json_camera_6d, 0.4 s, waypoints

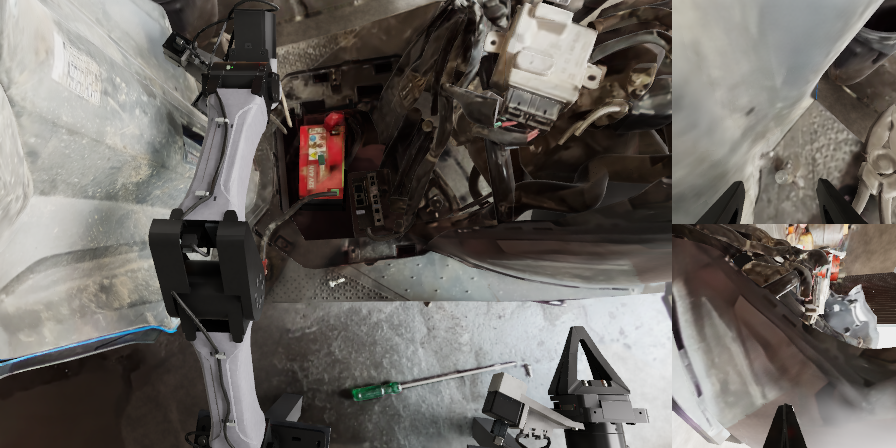R 276 130 539, 2 -93 37, 3 -37 -93, 0. L -207 -217 792, -57 -18 80, 51 -84 17, 53. Camera 785, -6 -17 -98
{"right": {"position": [0.276, 0.130, 0.539], "rotation": [-0.999, -0.026, -0.021, 0.029, -0.369, -0.929], "gripper": 0.000}, "left": {"position": [-0.207, -0.217, 0.792], "rotation": [-0.647, -0.505, -0.571, 0.511, -0.843, 0.167], "gripper": 0.053}}

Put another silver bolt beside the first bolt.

{"right": {"position": [0.276, 0.130, 0.539], "rotation": [-0.999, -0.026, -0.021, 0.029, -0.368, -0.929], "gripper": 0.000}, "left": {"position": [-0.202, -0.216, 0.801], "rotation": [-0.644, -0.490, -0.588, 0.493, -0.853, 0.171], "gripper": 0.054}}
